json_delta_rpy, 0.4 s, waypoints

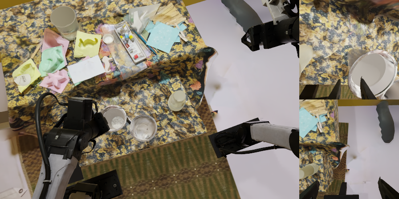R 278 -357 324, 48 0 -88, -2 -100 -1, 92. L 219 189 139, 25 -20 -95, 12 -97 23, 30. Camera 68 59 848, 24 -9 -97, -33 -94 0

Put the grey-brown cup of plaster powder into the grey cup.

{"right": {"position": {"x": 0.0, "y": 0.0, "z": 0.2}}, "left": {"position": {"x": 0.7, "y": -3.7, "z": -11.8}, "rotation": {"roll": 0.4, "pitch": -0.1, "yaw": 0.3}, "grip": 0.33}}
